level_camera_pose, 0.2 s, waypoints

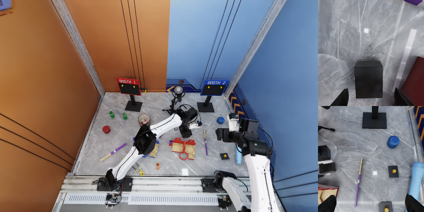R 374 673 352, 1 75 66, 100 0 -1, 93. L 184 837 432, 26 96 5, 21 -1 -98, 62. Camera 892, 0 78 63, 100 1 0
R594668338501575566600500499093 L546709358526596505521499402062

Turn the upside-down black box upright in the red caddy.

L546709359525597506523500403061
